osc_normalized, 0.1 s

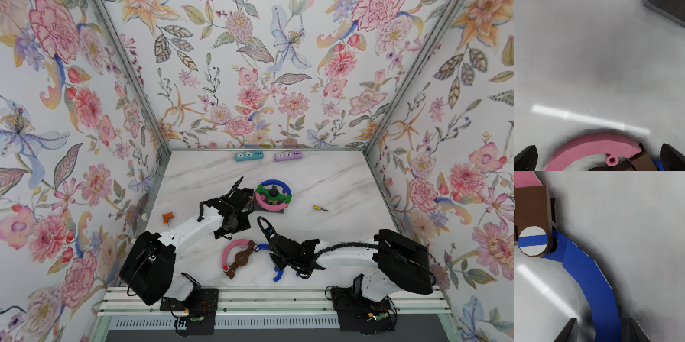R 161 -12 20, 38 33 -86, 65 -76 -1, 36. L 239 159 76, 22 -3 -97, 28 -95 10, 91. Camera -128 70 892, 63 -1 -77, -1 -100 0

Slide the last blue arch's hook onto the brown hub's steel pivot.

[-0.003, 0.001, -0.005, -0.001, 0.000, -0.006, 0.39, 0.000, 0.000, 0.000, 0.000, 0.000, 0.000, -0.95]
